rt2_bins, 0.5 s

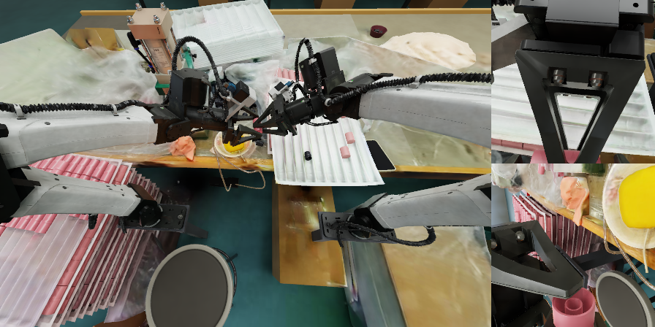R 224 -9 177, -3 86 -51, 5 -51 -86, 22. L 224 0 181, 14 -93 -35, -99 -15 0, 61. Camera -86 1 555, 46 5 -89, 5 -100 -3

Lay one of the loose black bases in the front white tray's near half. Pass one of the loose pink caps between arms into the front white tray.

0 122 93 119 99 126 125 225 128 175 132 138 134 143 86
